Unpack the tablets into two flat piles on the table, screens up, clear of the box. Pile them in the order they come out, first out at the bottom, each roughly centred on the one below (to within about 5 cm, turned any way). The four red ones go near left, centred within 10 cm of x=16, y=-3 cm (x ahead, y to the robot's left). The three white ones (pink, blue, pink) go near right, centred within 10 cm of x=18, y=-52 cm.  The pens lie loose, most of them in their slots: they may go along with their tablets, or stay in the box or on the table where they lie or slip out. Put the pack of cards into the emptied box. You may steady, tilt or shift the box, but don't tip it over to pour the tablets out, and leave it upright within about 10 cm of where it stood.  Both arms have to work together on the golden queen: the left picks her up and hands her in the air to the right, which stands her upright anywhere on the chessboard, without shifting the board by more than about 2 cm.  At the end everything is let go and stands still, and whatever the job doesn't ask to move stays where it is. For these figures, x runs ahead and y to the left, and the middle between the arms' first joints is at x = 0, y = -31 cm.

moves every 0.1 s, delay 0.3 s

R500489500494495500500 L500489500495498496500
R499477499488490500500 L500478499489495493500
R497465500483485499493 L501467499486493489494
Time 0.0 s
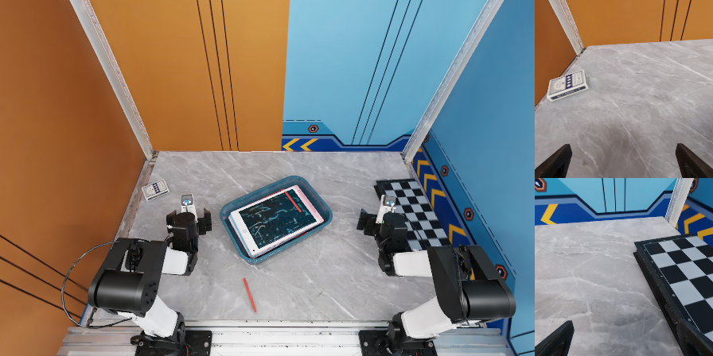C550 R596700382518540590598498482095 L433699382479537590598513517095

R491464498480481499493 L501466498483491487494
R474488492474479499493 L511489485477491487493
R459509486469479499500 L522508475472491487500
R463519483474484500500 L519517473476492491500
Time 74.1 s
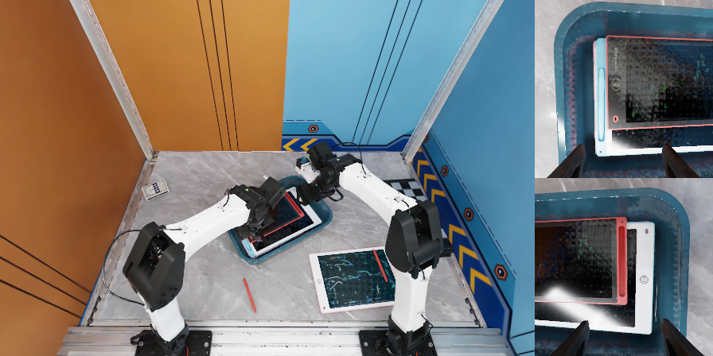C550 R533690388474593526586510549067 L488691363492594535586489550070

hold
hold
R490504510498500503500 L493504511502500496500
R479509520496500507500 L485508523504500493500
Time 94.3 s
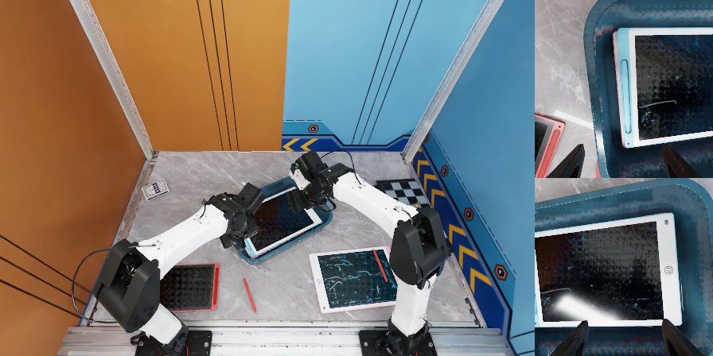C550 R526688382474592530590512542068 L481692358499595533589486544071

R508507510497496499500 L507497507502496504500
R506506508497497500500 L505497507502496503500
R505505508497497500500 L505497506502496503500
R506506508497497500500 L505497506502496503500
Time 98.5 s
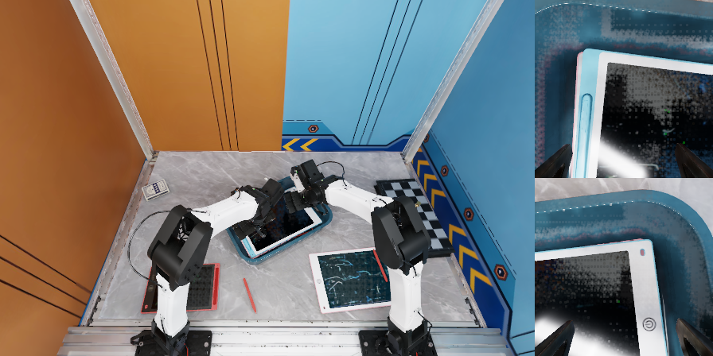C550 R529707396480588543592502538094 L486707372486594531581493558093

L498502501
hold
hold
hold
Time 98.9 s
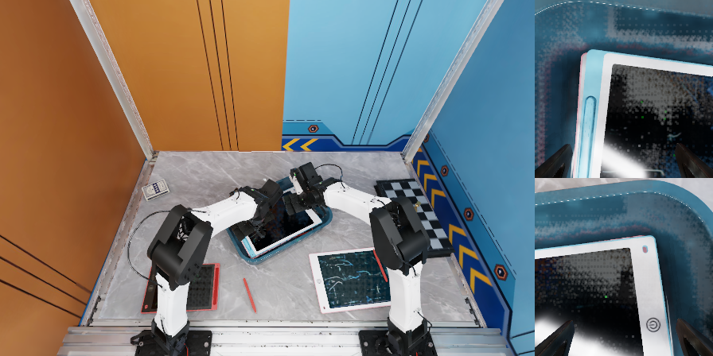C550 R528708396481588544593501537094 L485708372485594530581494559093

hold
R501507497 L498506498
R501514495 L495513497499499500500
R501515495499500499500 L495517497
R500512498 L498516499
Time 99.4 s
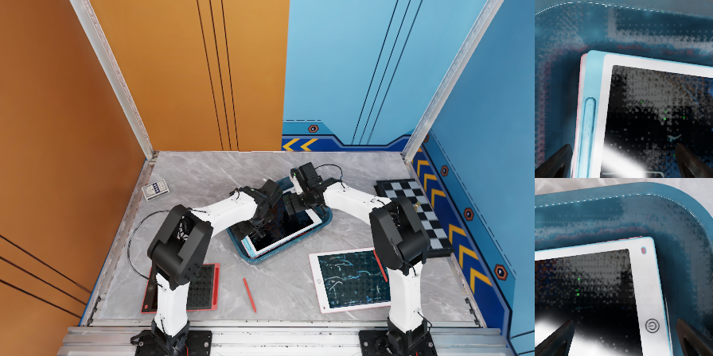C550 R529708396482588545593501537094 L485708372485594531581494559093

R499511498498500501500 L500512499499500500500
R500513495495500503500 L498512496497500501500
R500511494495499502500 L499511495497501501500
R500510494495499501500 L499509496497501501500
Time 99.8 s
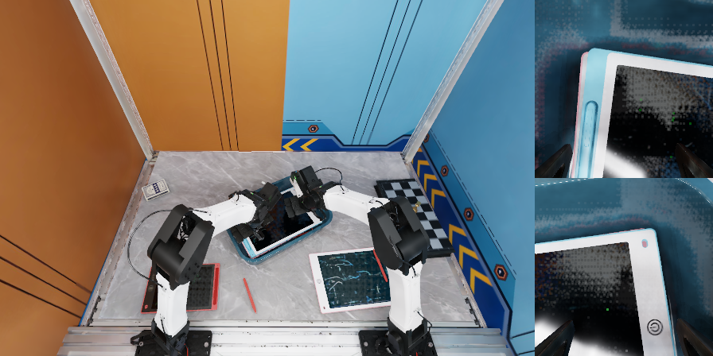C550 R529711395482587545593501536094 L484711372485594531580493560093

R501509494495499500500 L501508498496501501500
R501508495495499500500 L503508499496501501500
R498508494494498501500 L505507501497501500500
R496508493494498501500 L507506502498501499500
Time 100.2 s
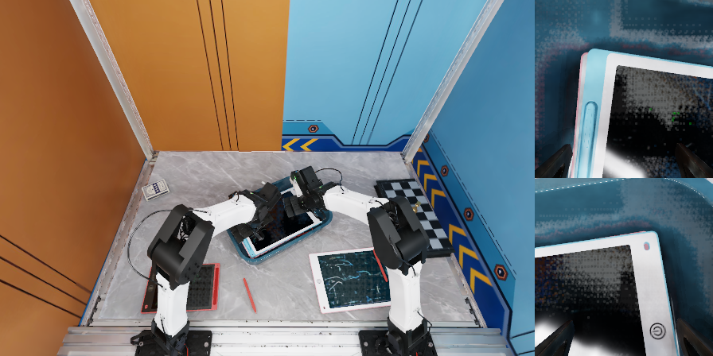C550 R528711396480587545593502536094 L484711372485594531580493560094

R494507492494497502500 L510505504500501497500
R493506491494497502500 L513504506501501496500
R491505490494496503500 L514503507502501495500
R489505489494496503500 L516502508502501494500
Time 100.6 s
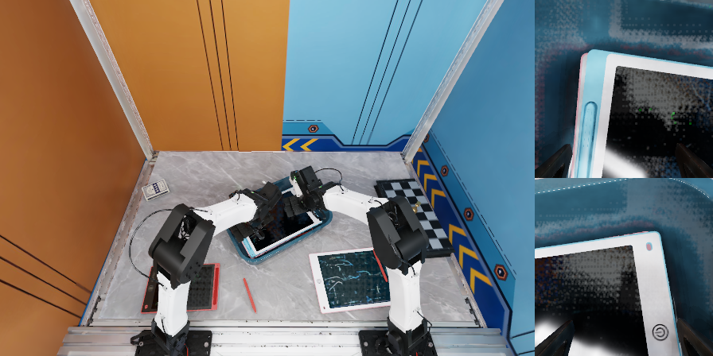C550 R528711396479587545593503536094 L484711373484594531580494560094

R487505489494495504500 L518501509503501494500
R489503491495496504500 L516501508502501494500
R490503492495496503500 L514501508502501495500
R490503492495496503500 L514501508502501495500
R490503492495496503500 L515501508502501495500
R490503492495496503500 L514501507502501495500
R490503492495496503500 L514501508502501495500
R490503492496496503500 L514501507502502495500
R491502492496496503500 L514501507502502495500
R491502493497497503500 L514501507502502495500
R492502493497497503500 L514501507502502495500
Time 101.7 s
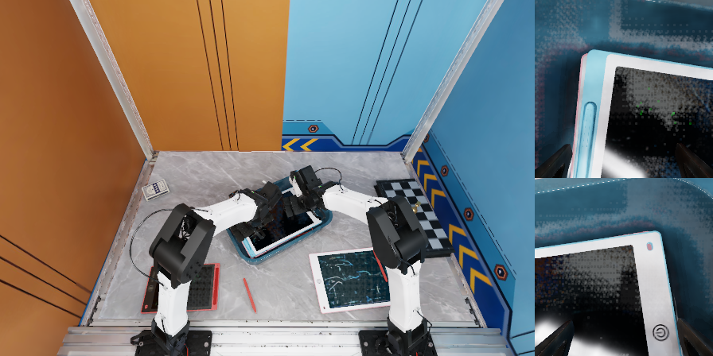C550 R528711396479587544593504536095 L484711373484594531580494560094

R492502493497497503500 L514501507502502495500
R492502494497497503500 L514501507502502495500
R493502494497498503500 L513501507502502495500
R494502495498498502500 L513501507502502495500
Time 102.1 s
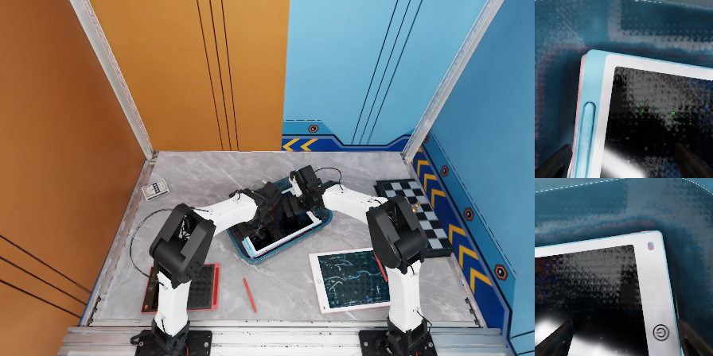C550 R527711396479588543593504537095 L484711373483594531580494560094

R495502495 L513501507502502495500
R495502496 L513501507502502495500
R495502495 L513501507502502495500
R495502496 L513501507502502495500
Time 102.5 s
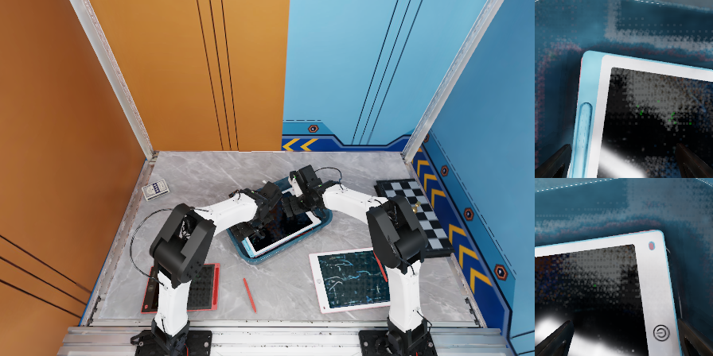C550 R527711395477588542592506538095 L484711373483594531580494560094

R495502496 L513501507502502495500
R495502496 L513501507502502495500
R495502496 L513501507502501495500
R495502496 L513501507502502495500
R495502496 L513501507502501495500
R495502496 L513501507502501495500
R489499492497497505500 L516496510504501492500
R483496489495495508500 L520491513507501488500
R481488490497494509500 L521486512508501488500
R479481490499494510500 L522482511509501488500
R480480490499494509500 L522479510510501487500
R481478490499494510500 L522477510511501486500
R483476491499495510500 L523474510511501485500
R485473492499496510500 L525472510511501485500
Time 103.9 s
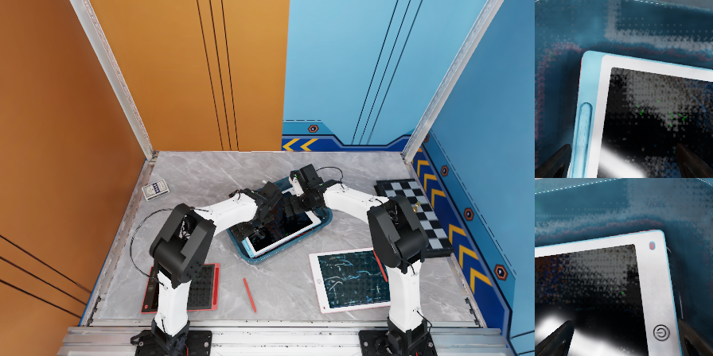C550 R527711395475588540592508538095 L484711373483594531579494560094

R487469494500496510500 L525470511512501484500
R488464497501497511500 L526467512513502482500
R488461497502497511500 L526464513514502481500
R489460498503497510500 L526462516515502481500
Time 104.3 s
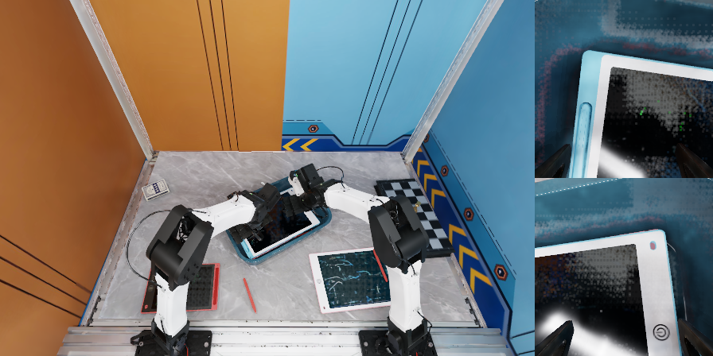C550 R526711394471588538591513540095 L483711372483594531579494561094

R489455498503496512500 L528457518517503478500
R488450498502496514500 L530453519519505476500
R488442497500494518500 L534440520523507472500
R488435497499493522500 L538428522526510468500
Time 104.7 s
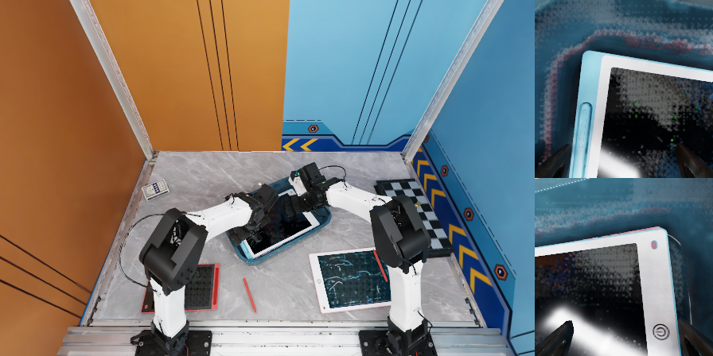C550 R525710392467589533590518540095 L482709370487593533579490561094

R487438499502494519500 L539434523523509471500
R490437502505495515500 L535439520519508477500
R491437503506496511500 L529446514514507482500
R492438505508496509500 L527452511511507485500
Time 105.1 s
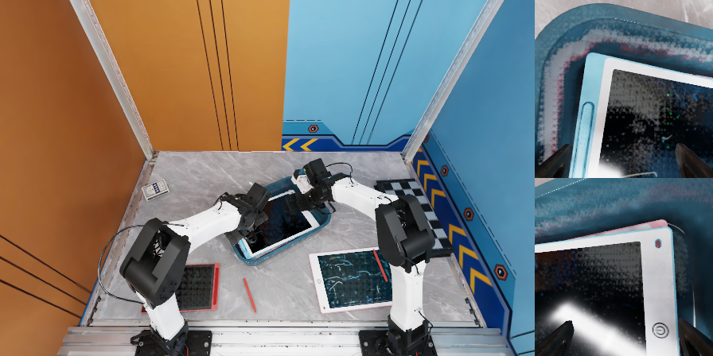C550 R526705390456587523586533539095 L481700370498590543577474558094

R494441507510497507500 L525453510510506486500
R497448508511499505500 L526455512510506486500
R500451509511500504500 L525458512509506487500
R502452511512501503500 L523460511509505487500
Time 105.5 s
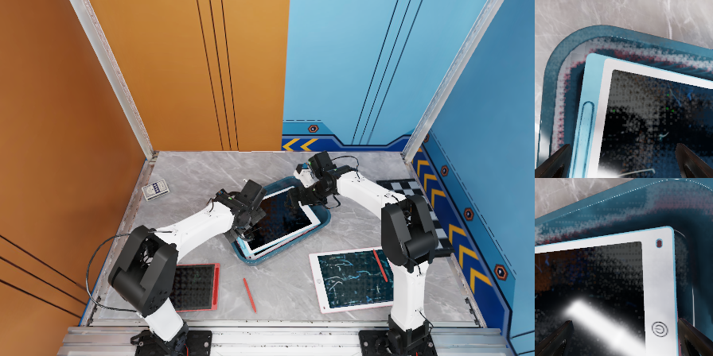C550 R526700390452586520584538539095 L481697369499590544577473557094

R503451513513501503500 L522461511509505488500
R504451514513502502500 L520463510509505489500
R504453514513502502500 L521464510509505489500
R504455514514502502500 L521466510509505489500
